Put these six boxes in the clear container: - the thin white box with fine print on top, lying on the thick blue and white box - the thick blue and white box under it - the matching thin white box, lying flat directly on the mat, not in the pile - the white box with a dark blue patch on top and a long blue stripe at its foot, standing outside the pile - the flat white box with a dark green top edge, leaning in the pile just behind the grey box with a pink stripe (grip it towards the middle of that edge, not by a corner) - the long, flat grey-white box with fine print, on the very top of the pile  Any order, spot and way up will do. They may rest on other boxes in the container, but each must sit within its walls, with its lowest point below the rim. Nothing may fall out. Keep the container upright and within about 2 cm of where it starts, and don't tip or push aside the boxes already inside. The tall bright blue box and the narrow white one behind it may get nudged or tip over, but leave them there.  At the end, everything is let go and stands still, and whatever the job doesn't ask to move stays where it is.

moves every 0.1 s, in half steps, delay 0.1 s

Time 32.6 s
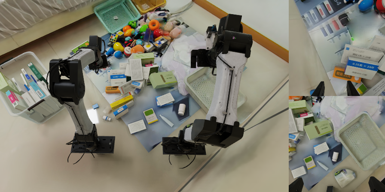C562 R563634358501589546600499499095 L442698401492588546597497522034

L644508505490508503500
L644516501490508503500
L643518499488508503500
L638524511494504504500
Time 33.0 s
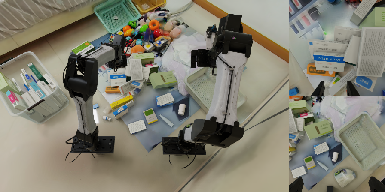C562 R563634358501589546600499499095 L470701402499591542599496511034

L633528524500502504500
L584538526502500506500
L536546525502498506500
L497528514501496508500
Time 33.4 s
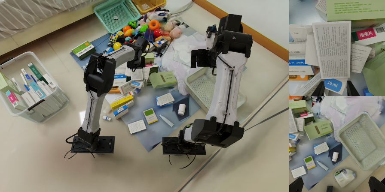C562 R563634358501589546600499499095 L492709405502592540600496504034

L481506519504492506500
L485486519508492505500
L487480519508494505500
L485486513508494505500
